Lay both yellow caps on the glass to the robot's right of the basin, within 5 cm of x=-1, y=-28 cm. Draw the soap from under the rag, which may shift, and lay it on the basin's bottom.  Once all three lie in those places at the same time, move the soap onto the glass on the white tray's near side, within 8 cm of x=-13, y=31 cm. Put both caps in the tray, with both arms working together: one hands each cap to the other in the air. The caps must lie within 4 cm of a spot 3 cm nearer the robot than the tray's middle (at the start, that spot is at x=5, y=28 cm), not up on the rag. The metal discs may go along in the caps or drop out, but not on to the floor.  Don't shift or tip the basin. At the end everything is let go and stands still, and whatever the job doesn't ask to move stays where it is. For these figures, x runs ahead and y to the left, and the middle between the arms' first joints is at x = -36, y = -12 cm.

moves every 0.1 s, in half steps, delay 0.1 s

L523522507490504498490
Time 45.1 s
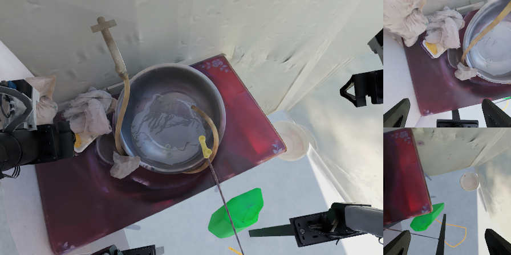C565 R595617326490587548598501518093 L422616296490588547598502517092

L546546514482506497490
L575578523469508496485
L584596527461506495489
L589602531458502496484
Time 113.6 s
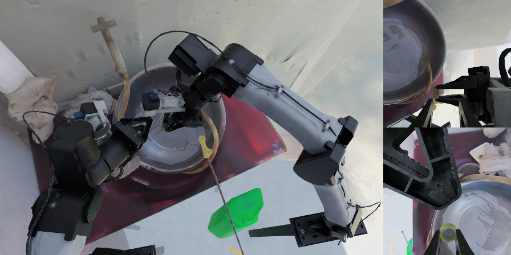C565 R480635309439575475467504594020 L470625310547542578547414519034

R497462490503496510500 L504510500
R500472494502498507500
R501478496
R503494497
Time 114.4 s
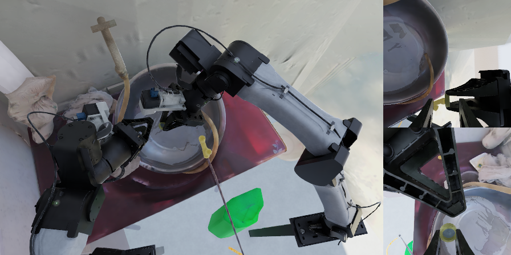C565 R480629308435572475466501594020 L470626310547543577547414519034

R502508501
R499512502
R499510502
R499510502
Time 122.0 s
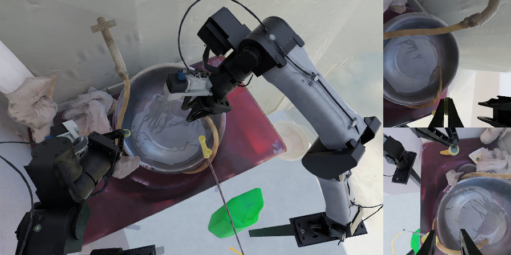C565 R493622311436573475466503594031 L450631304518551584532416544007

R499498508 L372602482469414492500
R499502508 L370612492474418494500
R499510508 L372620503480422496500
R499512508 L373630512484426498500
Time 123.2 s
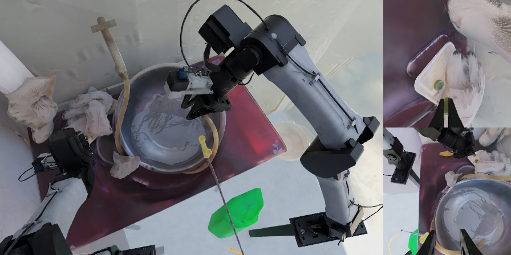C565 R493621312435572475465501594031 L402678317456565562481425564007

L479516505497492501500
L487502499
L488502497
L489504496
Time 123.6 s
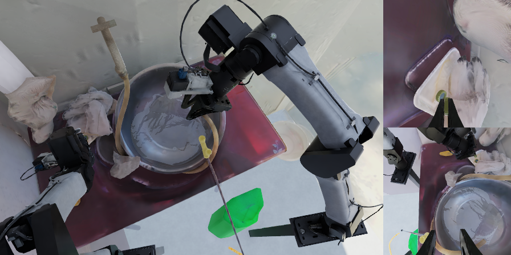C565 R493621312436572475465502594031 L401680318456565562480426564007

L489506496
L491504494
L493502495
L494500498
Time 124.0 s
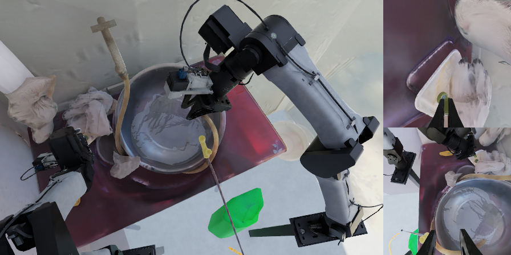C565 R493621312436572475465502594031 L400680317454565561480426564007

hold
hold
hold
hold
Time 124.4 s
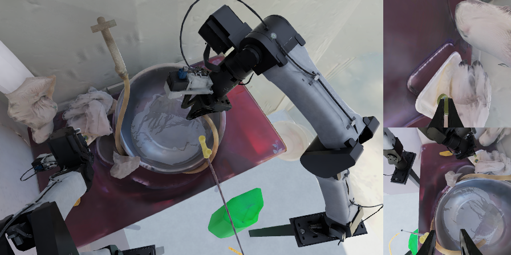C565 R493621312436572475465502594031 L400680317454565560479426564007

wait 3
L496504505
L489508511
L485516516
L484520519
L488520519
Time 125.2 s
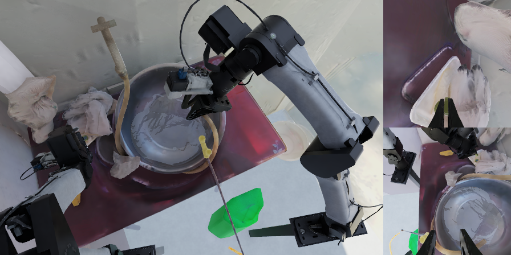C565 R493621312436572475465502594031 L397682319452564560478425563007

L491518518
L496514516499506497500
L499514514499506497500
L505508510500508500500
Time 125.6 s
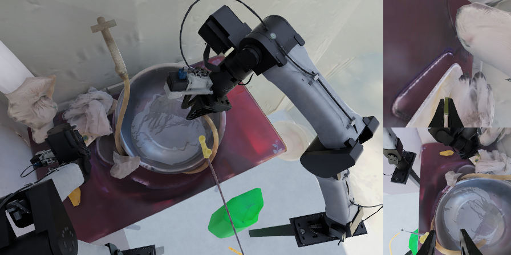C565 R493621312436572475465502594031 L394684322452565559477426563007

L508506507500508500500
L509504504498508499500
L510506502496508499500
L510508502496508499514
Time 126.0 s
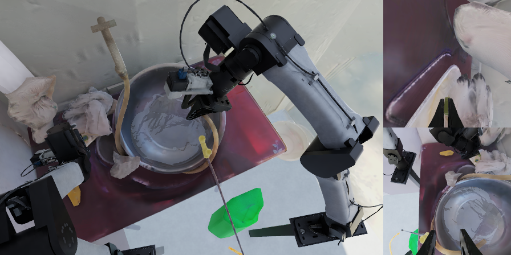C565 R493621312436572475465502594031 L394684322451564560477425562007

L510506502496508499511
L508506501498506499505
L506504500
L505506498
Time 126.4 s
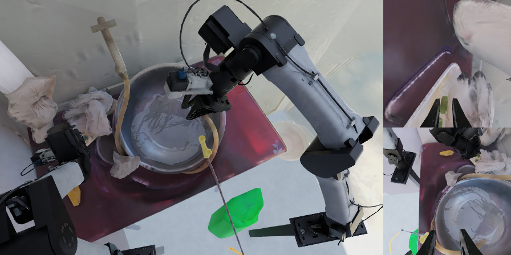C565 R493621312436572475465502594031 L394685323453564561479425563018

L503504497
L503504497
L501504496
L501504496
L501504496
L501504496
L501504496
L501504496
L501504496
L501504496
L501504496
hold
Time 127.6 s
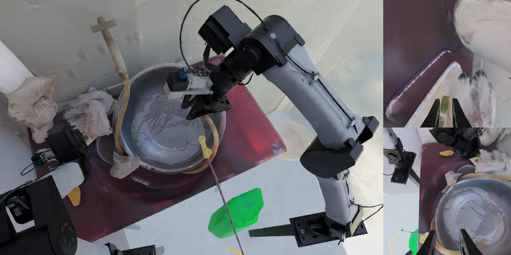C565 R493621312436572475465502594031 L395685323454565561479426563018

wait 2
L503496497
L505494493
L510484487
L514476480
L521456469
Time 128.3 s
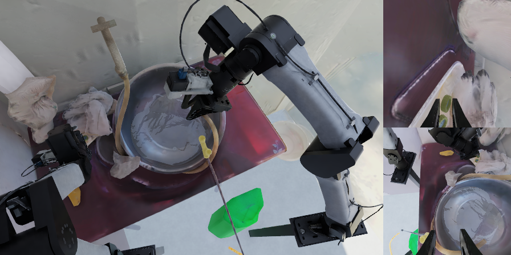C565 R493621312436572475465502594031 L396685320454566560479427564018

L526438467
L533412461506498502518
L534400458507498503518
L531400459509496504514
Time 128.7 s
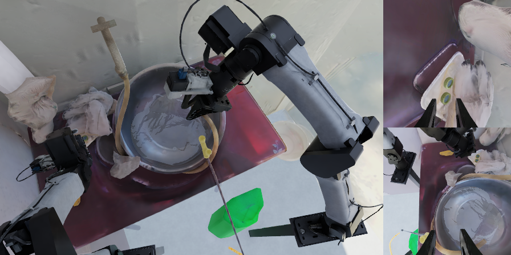C565 R493621312436572475465502594031 L402676313456568559480428567035

L525406463509494504505
L513440477506494502500
L502458494507494503500
L497472503506494502500
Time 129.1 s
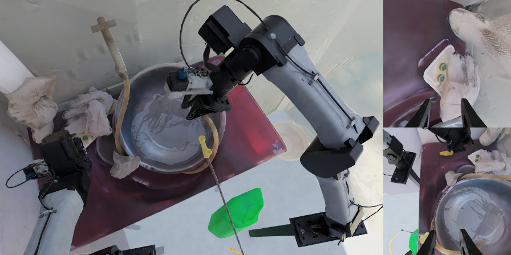C565 R493621312436572475465502594031 L405668308456567560480427566040

L497474503506494502500
L496472505506494502500
L496472505507496503500
L495470507507496503500
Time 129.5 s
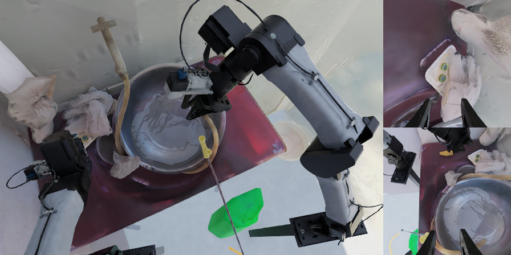C565 R493621312436572475465502594031 L405668308455567559479428566040

L495474507507498503500
L496484505
L499496502
hold
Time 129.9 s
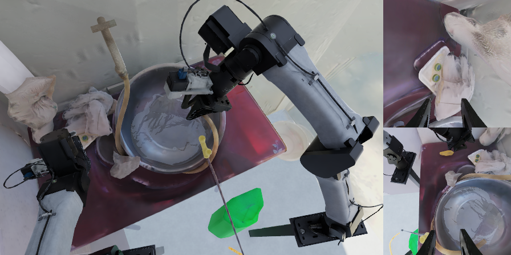C565 R493621312436572475465502594031 L405665309454565560479426564040

hold
hold
hold
hold
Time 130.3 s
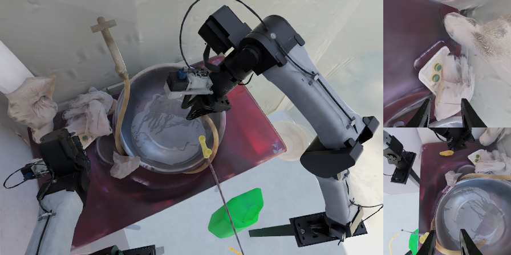C565 R493621312436572475465502594031 L405665309454565560479426564040

hold
hold
hold
hold
